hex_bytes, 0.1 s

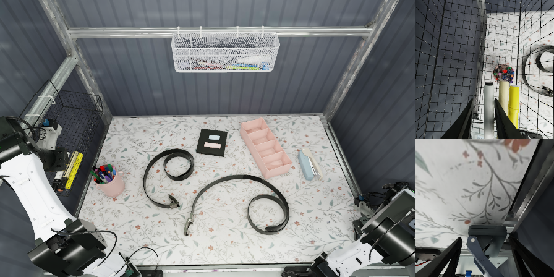R 563 877 242, 2 98 -19, 99 0 10, 81. L -467 601 396, -14 85 50, 99 11 9, 34. Camera 898, -1 78 62, 100 1 0

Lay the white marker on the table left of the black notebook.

8018047FE8008008001E67FF7FD804800800800A2C
